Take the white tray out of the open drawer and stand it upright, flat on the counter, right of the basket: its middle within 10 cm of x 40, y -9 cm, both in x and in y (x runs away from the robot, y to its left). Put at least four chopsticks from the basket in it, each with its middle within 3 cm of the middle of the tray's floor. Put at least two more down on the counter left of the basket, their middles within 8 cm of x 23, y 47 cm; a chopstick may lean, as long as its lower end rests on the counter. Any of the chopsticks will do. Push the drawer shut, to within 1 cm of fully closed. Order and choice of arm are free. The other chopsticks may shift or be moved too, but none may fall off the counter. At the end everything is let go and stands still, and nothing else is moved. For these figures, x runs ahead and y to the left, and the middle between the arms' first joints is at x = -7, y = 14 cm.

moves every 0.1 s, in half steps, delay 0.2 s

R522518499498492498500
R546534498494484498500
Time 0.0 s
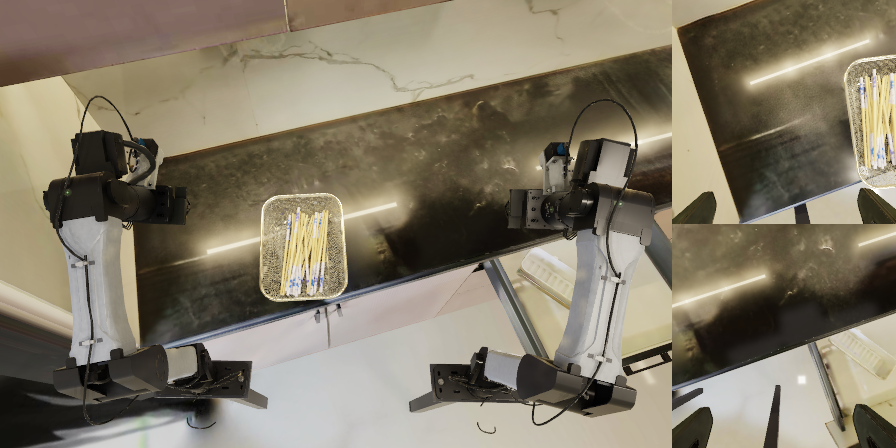C563 R594671344502587550600500497092 L418674346504589545600498496093

R560546499494474496489
R560546503496466496489
R558548505496460496495
R536528506500466498500
R536528508500466498493
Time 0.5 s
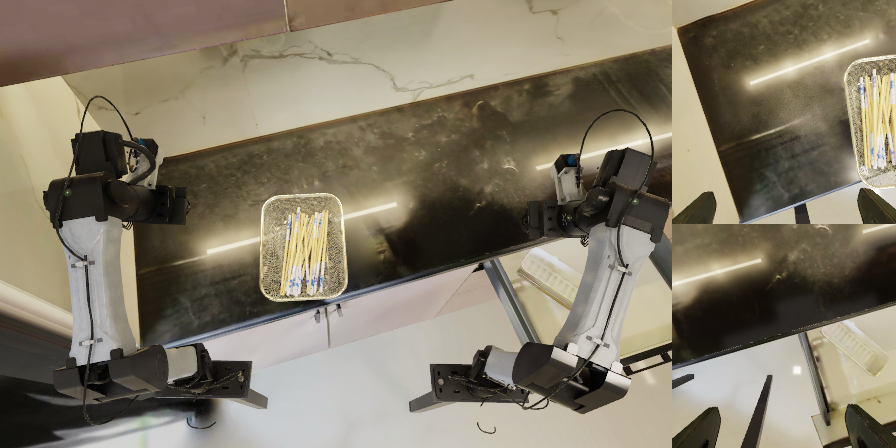C563 R606680342499590543600499504082 L418674346504589545600498496093

R544532506502464498493
R558544505498464498500
R540532506500470498500
R540532508502470498494
R548532505502468496494
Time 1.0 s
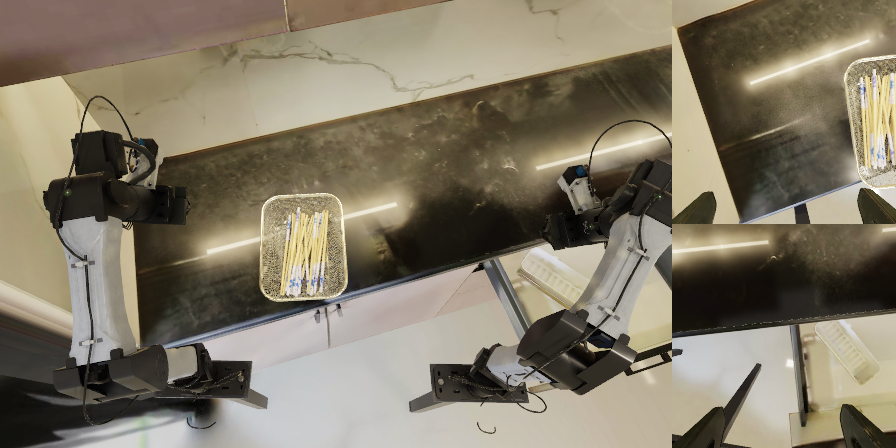C563 R617690341492593536597500522075 L418674346504589545600498496093

R562544505498466496500
R546530505500472498500
R548524507504472496493
R557522509506470494493
R571530510504468492500
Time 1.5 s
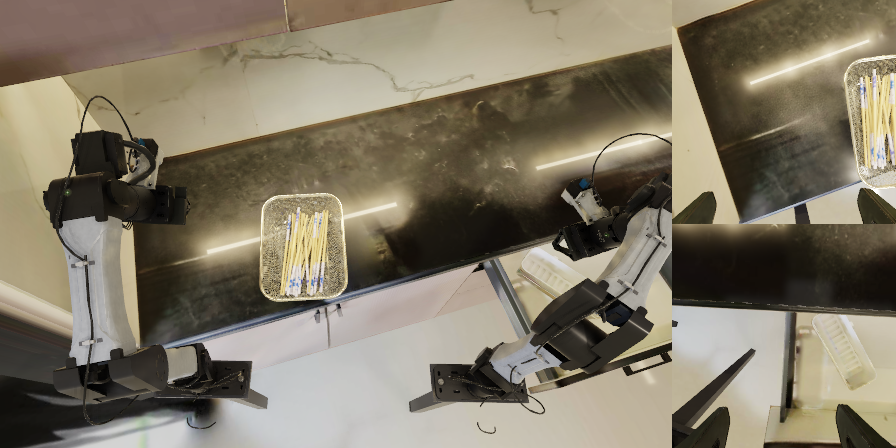C563 R626700340486595529593502537067 L418674346504589545600498496093

R555518513506474494500
R557518511506474492493
R567520510505472490493
R579532508501468490500
R560524507502476492500
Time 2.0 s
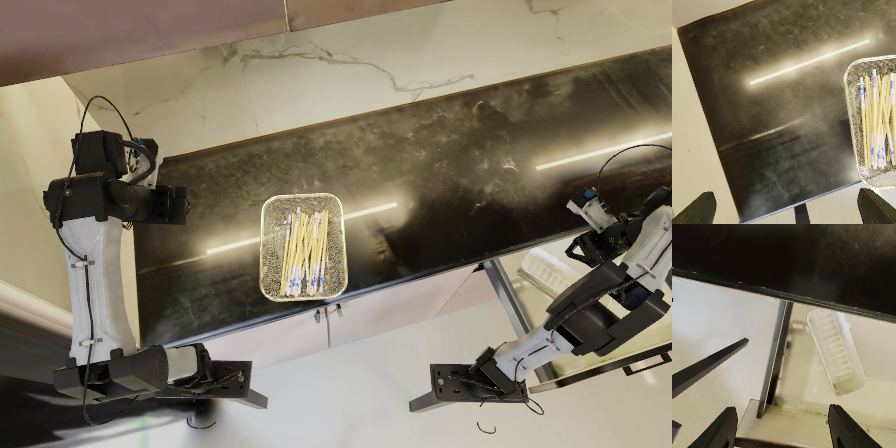C563 R636708340482595524586503551057 L418674346504589545600498496093

R556528505499474490493
R560532505499472490493
R570548502497468490500
R556536499500476492500
R552538501499476490494
